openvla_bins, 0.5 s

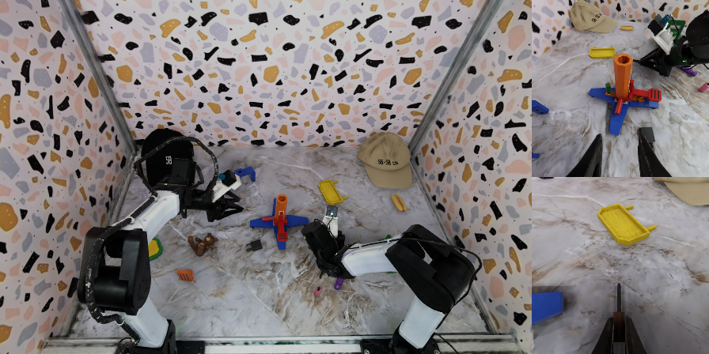R 198 173 956, 19 -28 94, 98 15 -15, 9. L -83 80 854, 83 15 53, 28 71 -64, 31. Camera 867, 3 -65 -76

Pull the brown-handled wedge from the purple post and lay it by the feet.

127 132 129 131 128 126 0 128 128 128 128 128 128 88
